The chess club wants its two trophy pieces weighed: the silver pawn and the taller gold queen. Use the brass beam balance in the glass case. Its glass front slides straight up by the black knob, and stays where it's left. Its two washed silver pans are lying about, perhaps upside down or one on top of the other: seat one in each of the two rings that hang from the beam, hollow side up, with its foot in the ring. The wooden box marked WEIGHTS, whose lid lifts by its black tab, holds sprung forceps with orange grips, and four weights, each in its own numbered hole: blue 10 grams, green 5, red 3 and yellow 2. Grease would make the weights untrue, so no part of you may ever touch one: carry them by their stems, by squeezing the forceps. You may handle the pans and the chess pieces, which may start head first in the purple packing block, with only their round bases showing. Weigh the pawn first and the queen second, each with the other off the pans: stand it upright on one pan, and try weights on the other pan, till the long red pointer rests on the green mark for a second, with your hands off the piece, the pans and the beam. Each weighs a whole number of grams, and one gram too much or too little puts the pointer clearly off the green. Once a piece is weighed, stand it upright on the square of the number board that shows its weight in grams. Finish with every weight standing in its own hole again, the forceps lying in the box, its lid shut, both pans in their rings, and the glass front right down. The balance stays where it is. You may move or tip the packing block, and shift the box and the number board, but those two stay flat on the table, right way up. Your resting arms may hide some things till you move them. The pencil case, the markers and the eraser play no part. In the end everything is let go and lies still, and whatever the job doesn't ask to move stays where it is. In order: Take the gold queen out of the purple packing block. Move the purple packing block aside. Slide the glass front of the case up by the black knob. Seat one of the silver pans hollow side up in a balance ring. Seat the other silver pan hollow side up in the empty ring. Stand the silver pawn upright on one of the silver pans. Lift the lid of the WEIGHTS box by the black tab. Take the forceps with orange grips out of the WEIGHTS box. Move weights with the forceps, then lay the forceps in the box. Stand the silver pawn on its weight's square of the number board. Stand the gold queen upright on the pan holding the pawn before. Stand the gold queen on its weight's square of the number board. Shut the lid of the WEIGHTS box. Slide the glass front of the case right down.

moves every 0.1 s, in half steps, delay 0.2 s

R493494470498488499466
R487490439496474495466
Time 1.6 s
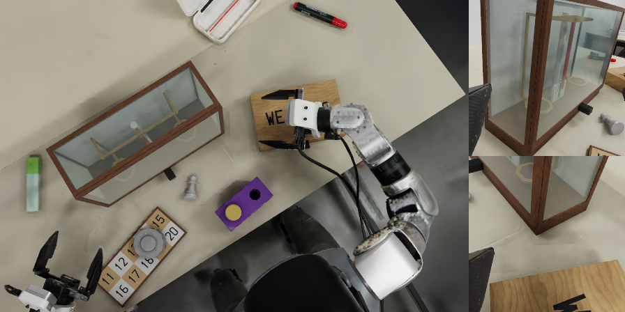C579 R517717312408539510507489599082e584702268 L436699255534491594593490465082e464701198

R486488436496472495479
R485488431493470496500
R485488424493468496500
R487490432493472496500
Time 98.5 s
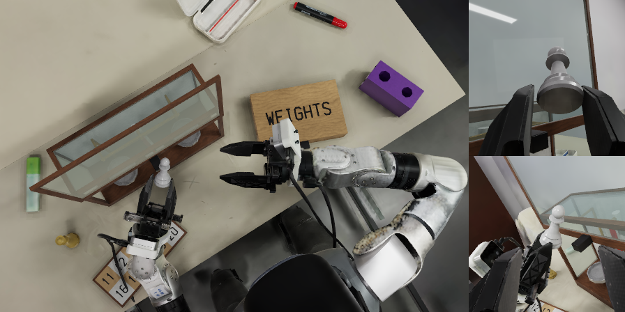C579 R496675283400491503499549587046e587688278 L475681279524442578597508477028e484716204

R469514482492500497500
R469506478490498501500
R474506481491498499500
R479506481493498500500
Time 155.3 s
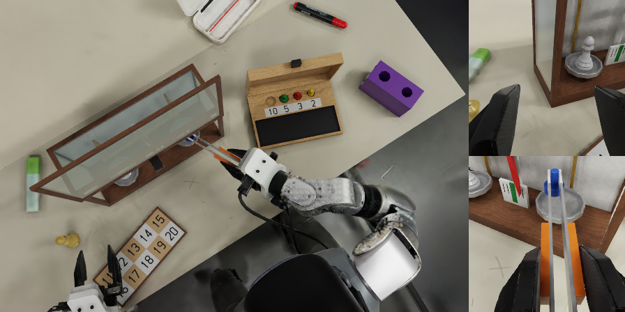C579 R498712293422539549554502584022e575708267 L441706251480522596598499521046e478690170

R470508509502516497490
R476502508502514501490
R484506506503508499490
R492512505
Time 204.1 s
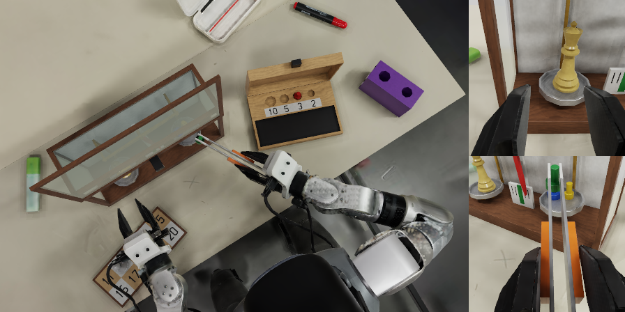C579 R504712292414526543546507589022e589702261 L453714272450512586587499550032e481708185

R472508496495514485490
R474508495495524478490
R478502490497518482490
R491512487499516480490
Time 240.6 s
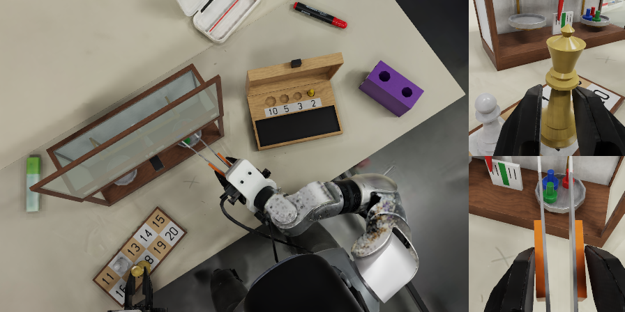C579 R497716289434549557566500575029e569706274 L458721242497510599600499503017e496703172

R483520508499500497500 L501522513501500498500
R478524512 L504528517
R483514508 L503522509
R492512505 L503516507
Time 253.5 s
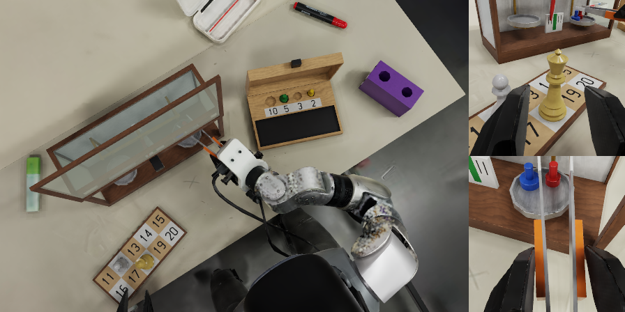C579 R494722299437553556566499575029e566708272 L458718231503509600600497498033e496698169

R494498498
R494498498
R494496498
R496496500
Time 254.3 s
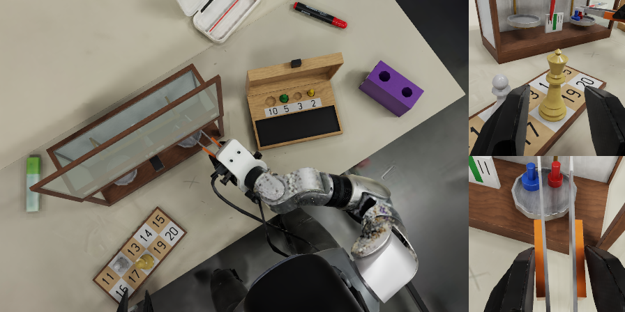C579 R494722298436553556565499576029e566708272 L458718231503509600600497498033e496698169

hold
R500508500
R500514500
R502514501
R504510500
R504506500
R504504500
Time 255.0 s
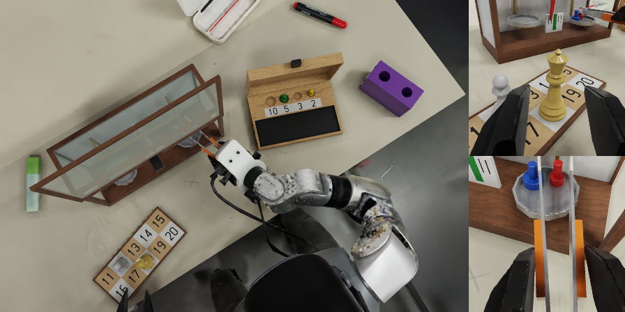C579 R493724298436553556565500576029e566708272 L458718231503509600600497498033e496698169

R504504500
R504504500
R503504499499502497471
R502502501500502500471
R500502500498500499479
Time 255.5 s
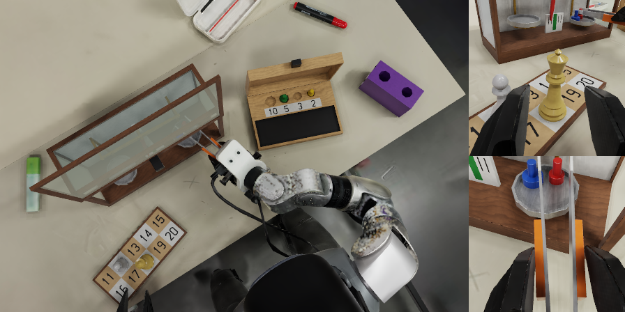C579 R494724298436553556565500576022e566708271 L458718231503509600600497498033e496698169

R498502499500500500479
R500502500500500500479
R500492500
R500482500
R502462497
R502442497499498502490
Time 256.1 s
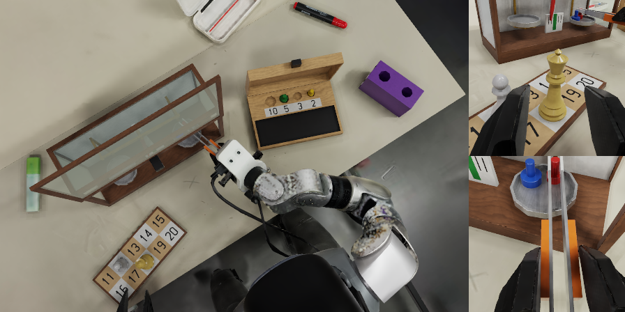C579 R494724299436553556566499575022e566708272 L458718231503509600600497498033e496698169

R530452486502486504490
R556472476503474502490
R566486476505472503490
R558482473505470508490
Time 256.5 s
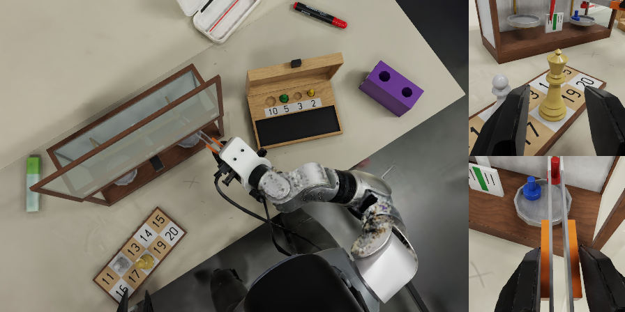C579 R500718298435554553562497579022e571705273 L458718231503509600600497498033e496698169

R563482476505472510490
R567480484509474508490
R567474488510476511490
R565472494512480510490
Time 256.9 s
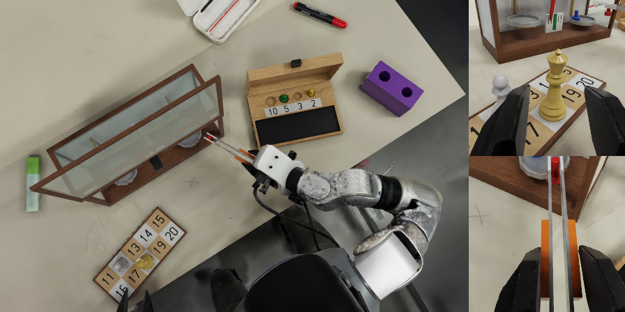C579 R511719293427554542549498587022e587698268 L458718231503509600600497498033e496698169

R567472500514482511490
R566468512515488510490e548426440
R571470522515496507490e536434444
R570472528514502504490
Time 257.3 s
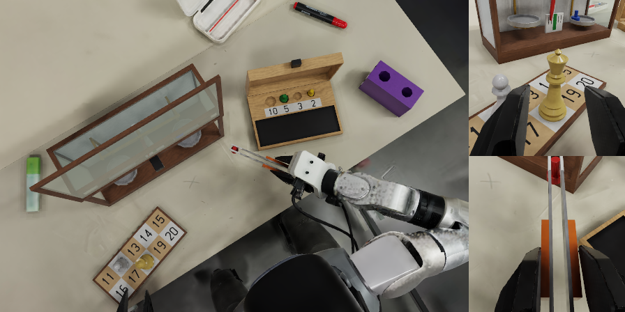C579 R525718290422552534539499592022e601686256 L458718231503509600600497498033e496698169

R567470543513516506490
R567474555509528504490
R547480545506524502490
R540486545502530501490
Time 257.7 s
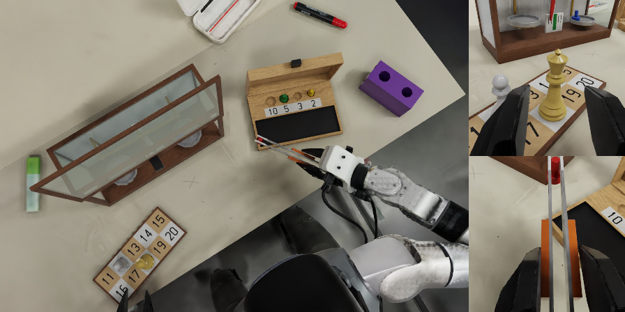C579 R537715294422548540543495590021e606678247 L458718231503509600600497498033e496698169

R539490551498538499490
R544502554495548497490
R539508551492548497490
R527518543491548499490
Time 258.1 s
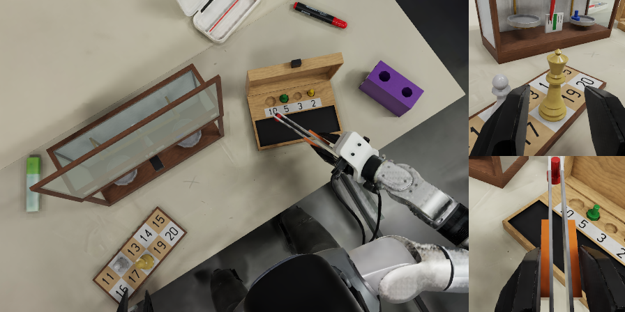C579 R545714303433548557562494578021e606678246 L458718231503509600600497498033e496698169

R519528536488548500490
R512544522487542499490
R507548512487534499490e489528521
R507546504488526497490e489524517
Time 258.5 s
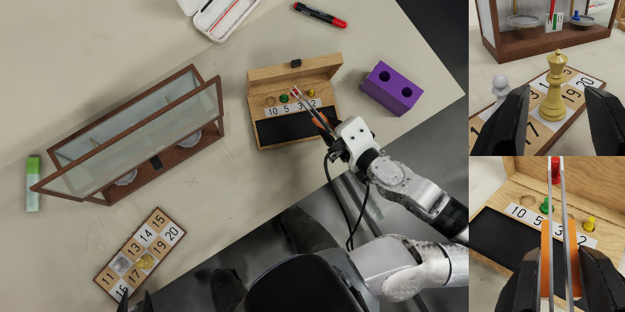C579 R547715310448549570579496561021e605682248 L458718231503509600600497498033e496698169

R506534502491518496490
R504524500496510500490
R506524499497506498490
R507522500
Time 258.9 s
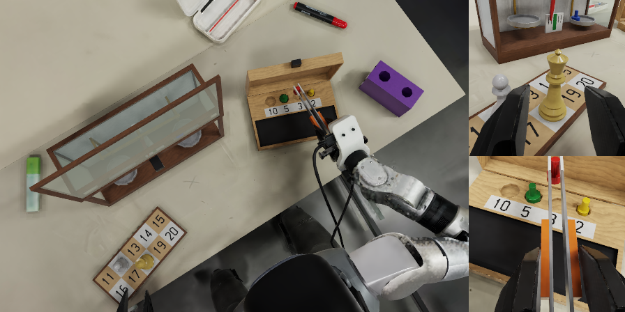C579 R547722311459554573587500549021e603687251 L458718231503509600600497498033e496698169

R505516503
R505516503
R504516505
R505512503
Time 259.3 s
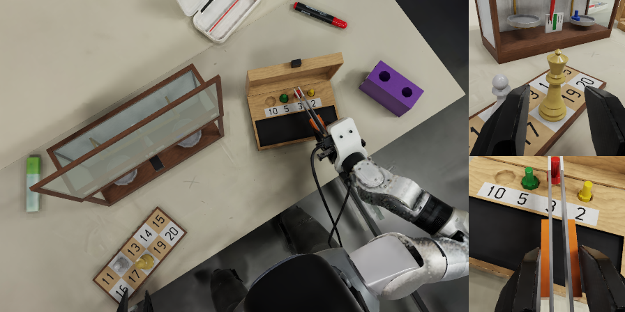C579 R547726311461555574588499548021e602689251 L458718231503509600600497498033e496698169

R505504503
R503500502
R503498502
R503498502
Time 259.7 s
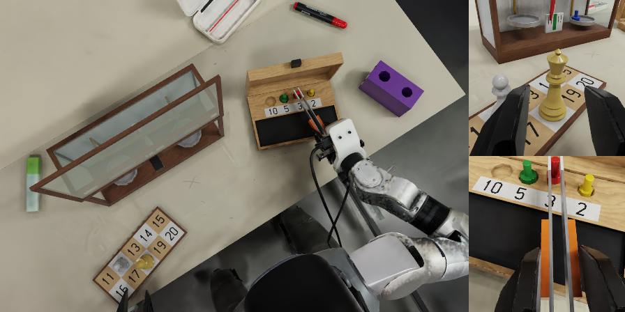C579 R548727311461555574588499548021e601690251 L458718231503509600600497498033e496698169

R503498502
R503498502
R503498502
hold
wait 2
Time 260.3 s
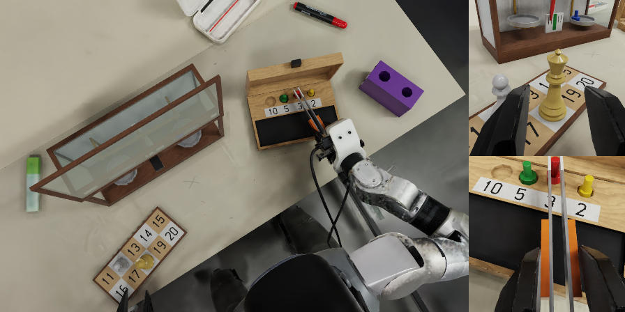C579 R548727311461555574588499547022e601690251 L458718231503509600600497498033e496698169

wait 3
R501506503
R501510503
R499508502
R496506500
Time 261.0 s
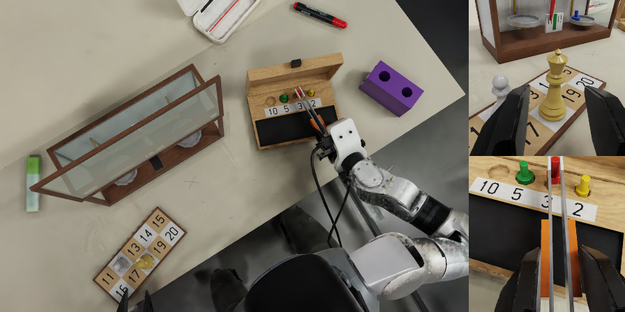C579 R549728312462555574588498547022e601690251 L458718231503509600600497498033e496698169

R496508500
R496512500
R495510497
R495506497
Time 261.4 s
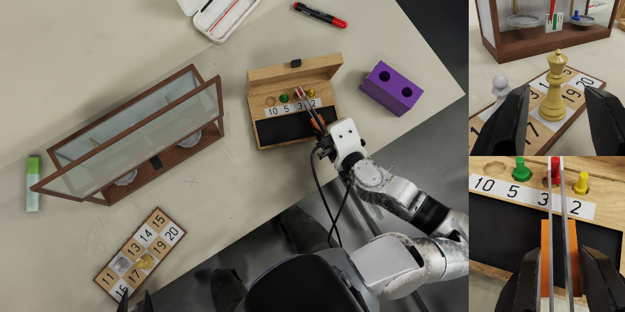C579 R549729312462555574588498547022e601690251 L458718231503509600600497498033e496698169

R496506495
R498504496
R498506496
R498504496
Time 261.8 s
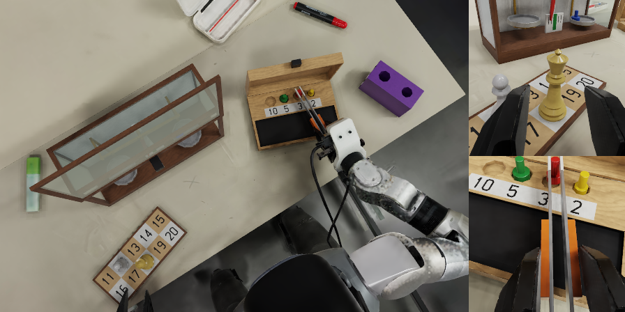C579 R548729312461554575588498547022e601691250 L458718231503509600600497498033e496698169

R498504496
R498504496
R498504496
R499504497
hold
R501496503
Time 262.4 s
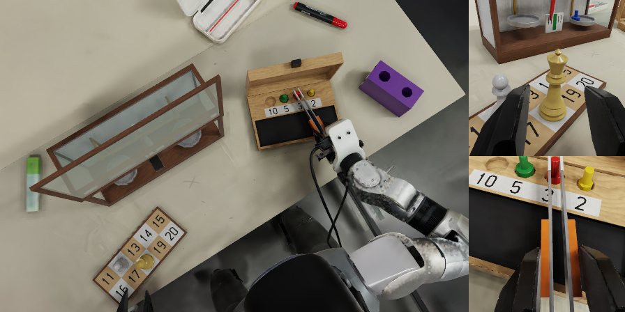C579 R548730312461555574588499548022e601691250 L458718231503509600600497498033e496698169

R501496503
hold
R501498503
R501496503
hold
R501498503
R501502503
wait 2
R500500500499500502514
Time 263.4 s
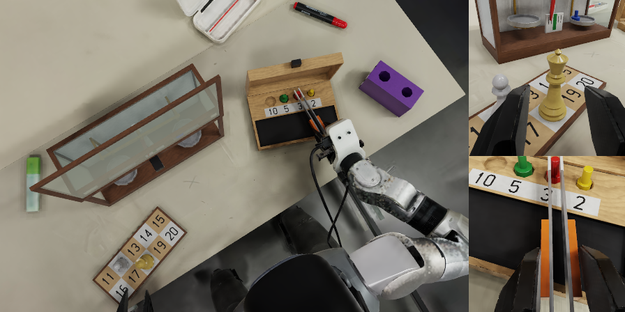C579 R548730312461555574588499547022e601691250 L458718231503509600600497498033e496698169

R500500500500500500506
hold
hold
hold
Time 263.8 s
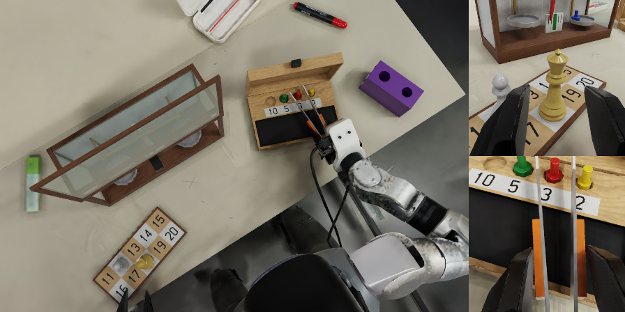C579 R548730312461555574588499547030e601691250 L458718231503509600600497498033e496698169

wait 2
R497480498
R493458496499496502500
R476458485499482502500
R460470474499470502500
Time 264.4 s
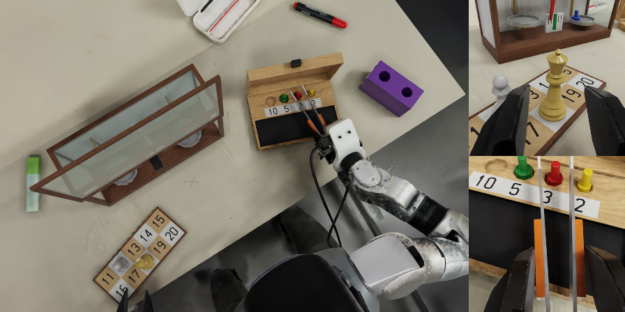C579 R548727312460554574588499548029e601690251 L458718231503509600600497498033e496698169

R446486465499462502500
R442492460497456501500
R438496456496454502500
R439496454496454502500
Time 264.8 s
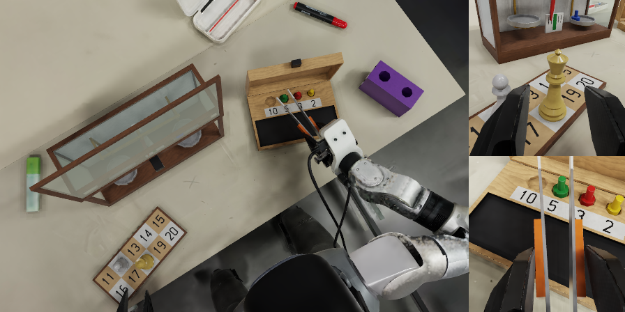C579 R540723307445554564577501564029e602687254 L458718231503509600600497498033e496698169

R437496450495454504500
R438494446493452503500
R439492439491458506500
R441490436488464507500
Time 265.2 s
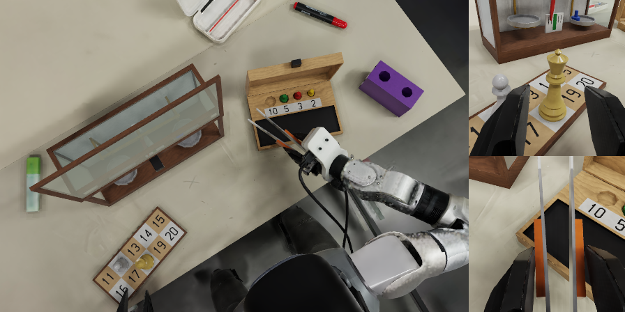C579 R528721300428552546556505583029e601686259 L458718231503509600600497498033e496698169

R457492449488476507500
R447494464492492502500
R436496478495508497500
R426496481496512495500
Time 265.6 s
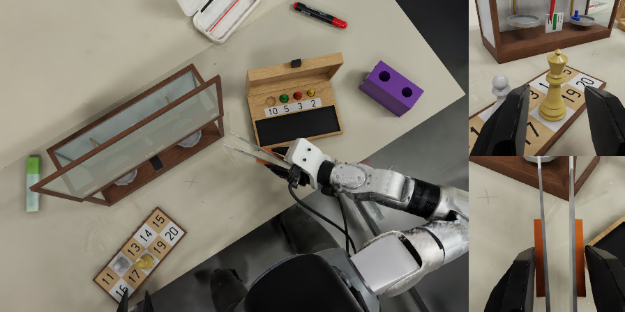C579 R519718292420550532542510590029e597689264 L458718231503509600600497498033e496698169

R432510484496516488500
R432514494498520484500
R433516500499522483500
R443522504500520481500
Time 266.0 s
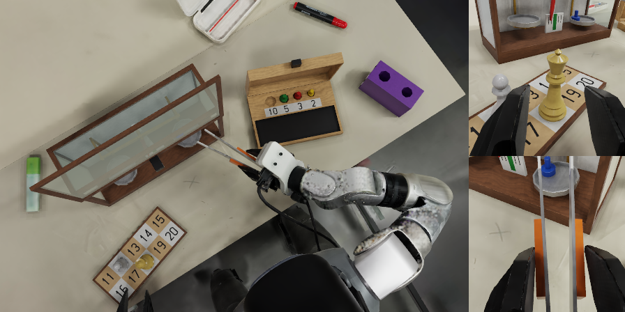C579 R504714292423549541551509585029e583698272 L458718231503509600600497498033e496698169

R453522506502518482500
R461520508505516484500
R467514507505512489500
R472510506504508491500
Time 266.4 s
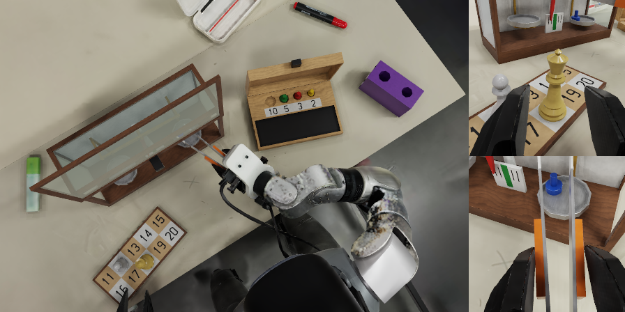C579 R494716293433554550562504578029e567704276 L458718231503509600600497498033e496698169

R484504506504506493500
R492508502503502495500
R496512500
R493514500
